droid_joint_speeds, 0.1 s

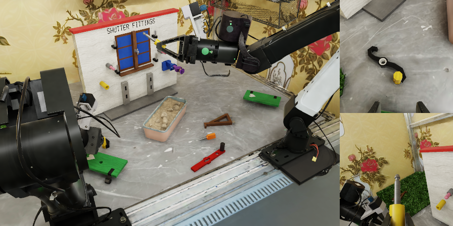R joints 40 69 31 43 -18 17, 256 -9 294, 50 86 9, 85 -47 -26, 14. L joints -6 60 16 -3 28 25, 251 207 65, 56 -51 -65, -66 -75 2, 38. Camera -355 291 545, 73 -39 -56, -47 -88 0

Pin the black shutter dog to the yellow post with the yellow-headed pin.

[0.00, 0.00, 0.00, 0.00, 0.00, 0.00, 1.00, 0.11, 0.12, 0.24, -0.32, 0.18, 0.09, 0.58]
